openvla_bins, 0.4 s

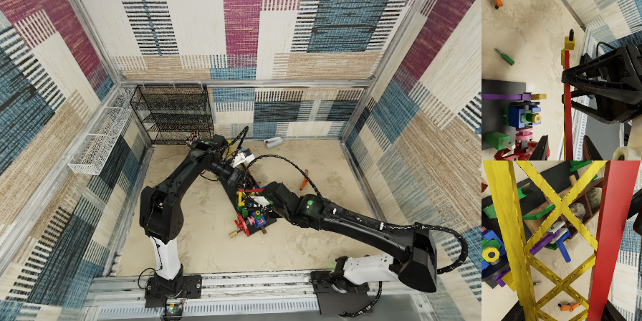R 107 139 771, -24 -7 97, 4 -100 -6, 61. L 28 94 759, 81 53 23, 24 5 -97, 30. Camera 889, 0 -63 -78

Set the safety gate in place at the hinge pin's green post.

128 128 128 128 128 128 56 135 134 129 125 127 128 82
